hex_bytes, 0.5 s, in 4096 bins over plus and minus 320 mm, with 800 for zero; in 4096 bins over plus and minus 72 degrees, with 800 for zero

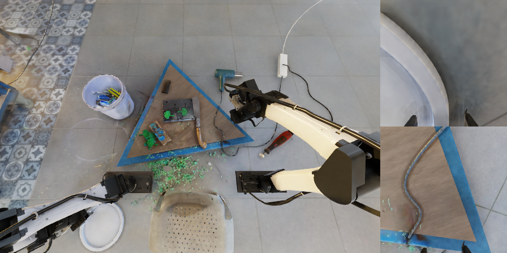R 226 612 248, -6 98 18, 94 0 35, 27. L -516 777 -197, 2 100 2, -71 0 70, 37. Camera 799, 0 95 31, 100 0 0

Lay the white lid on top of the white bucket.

800800800800800800B1A8028028068028048019B2
